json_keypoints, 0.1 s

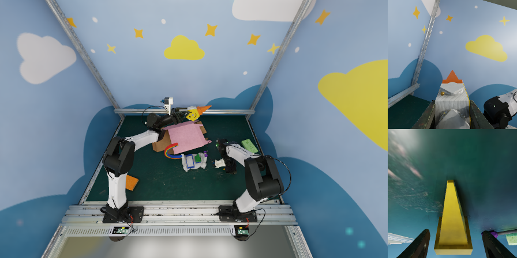R 244 -327 32, -6 -44 -89, 99 -16 1, 61. L 452 -30 343, 18 -91 36, -94 -6 32, 38. Camera -52 -56 800, 63 -2 -78, -1 -100 2
{"right": {"points": [251.4, -274.2, 139.8, 203.6, -320.9, 32.1, 283.8, -333.5, 32.6]}, "left": {"points": [430.1, 79.7, 299.3, 424.9, -31.8, 352.1, 479.7, -28.1, 333.4]}}

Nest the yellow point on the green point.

{"right": {"points": [248.2, -273.4, 133.7, 198.7, -318.8, 26.1, 279.5, -331.8, 25.5]}, "left": {"points": [430.1, 79.7, 299.4, 442.8, -30.6, 346.1, 461.7, -29.3, 339.6]}}
